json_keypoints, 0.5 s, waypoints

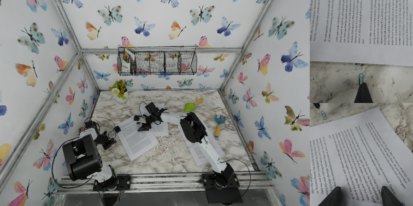R 358 177 16, -11 76 -64, 99 16 2, 60. L 236 333 35, 26 -40 -88, -82 -57 2, 0. Camera -122 73 873, 63 -2 -77, -2 -100 0
{"right": {"points": [371.0, 85.7, 92.5, 318.2, 170.8, 15.2, 397.4, 183.9, 17.2]}, "left": {"points": [205.2, 381.5, 140.7, 228.1, 327.2, 35.6, 244.5, 338.6, 35.2]}}

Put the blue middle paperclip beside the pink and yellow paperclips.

{"right": {"points": [369.1, 83.2, 83.5, 317.5, 165.0, 2.1, 396.0, 177.6, 3.9]}, "left": {"points": [205.3, 378.4, 126.8, 217.8, 315.4, 22.4, 258.8, 344.0, 22.0]}}
